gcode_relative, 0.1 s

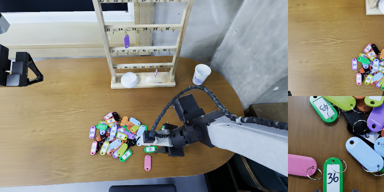R 195 -49 24, -3 61 -79, 100 8 2, 33. L 269 273 310, 46 0 -89, 0 -100 0, 93. Camera 55 3 548, 56 -2 -83, -2 -100 1

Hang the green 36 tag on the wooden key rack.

T1 G91 G1 X0.0 Y0.0 Z0.0 A-0.1 B-0.2 C0.0 S34.1
T2 G91 G1 X0.0 Y0.0 Z0.0 A0.0 B0.0 C0.0 S93.2
